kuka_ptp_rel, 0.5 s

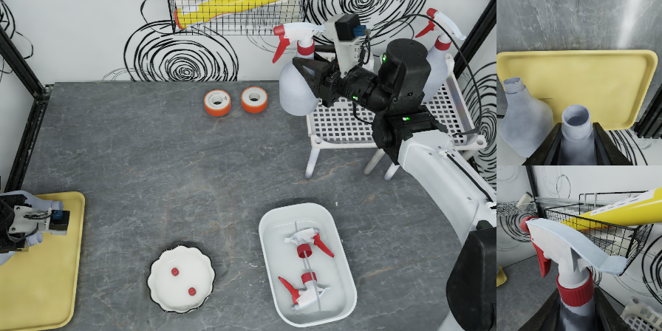R joints 9 106 85 14 -38 -3, 524 -113 333, 67 74 -10, 74 -67 -3, 36. L joints 24 95 74 -69 -1 109, 263 425 122, -1 1 -100, -100 -9 1, 34. Camera 6 1 845, 50 -1 -87, -2 -100 0

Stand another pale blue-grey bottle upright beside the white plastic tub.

R: PTP_REL {A1 -6.74, A2 2.08, A3 -3.55, A4 5.48, A5 13.33, A6 1.11}
R: GRIP(31.6)
L: PTP_REL {A1 -0.03, A2 -0.08, A3 0.05, A4 -0.14, A5 -0.01, A6 -0.05}
L: GRIP(27.4)
